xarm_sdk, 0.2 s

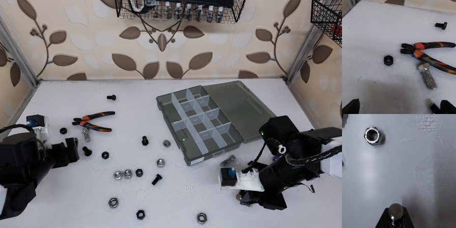R 194 -206 52, -3 38 -92, 100 -5 -5, 15. L 363 313 62, 85 11 -52, 15 -99 5, 94. Camera 10 -13 571, 68 -2 -74, -3 -100 0
right.set_servo_cartesian([194.1, -205.5, 51.7, -176.7, -22.1, 85.9])
right.set_gripper_position(133)
left.set_servo_cartesian([362.8, 313.4, 61.8, 174.9, -58.8, 13.2])
left.set_gripper_position(850)

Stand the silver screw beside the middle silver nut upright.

right.set_servo_cartesian([200.8, -193.9, 65.6, -179.7, -38.5, 86.0])
right.set_gripper_position(0)
left.set_servo_cartesian([362.9, 313.5, 62.0, 174.9, -58.8, 13.2])
